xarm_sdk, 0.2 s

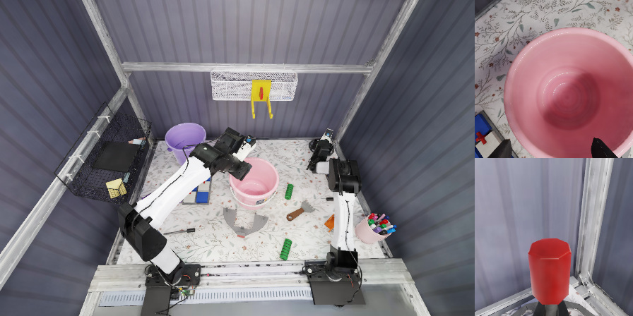R 645 -454 107, 85 -52 -2, -52 -85 1, 8. L 318 42 282, 48 -38 -79, -69 -72 -7, 62. Camera -141 71 878, 64 -2 -76, -2 -100 1
right.set_servo_cartesian([645.2, -454.4, 106.8, 150.6, -88.6, -2.1])
right.set_gripper_position(72)
left.set_servo_cartesian([318.2, 41.6, 282.1, -175.3, -37.3, -46.5])
left.set_gripper_position(570)

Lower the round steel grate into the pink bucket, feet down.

right.set_servo_cartesian([638.5, -446.8, 168.6, -7.5, -84.9, 157.9])
right.set_gripper_position(0)
left.set_servo_cartesian([315.1, 31.4, 314.4, -168.6, -47.7, -54.9])
left.set_gripper_position(577)
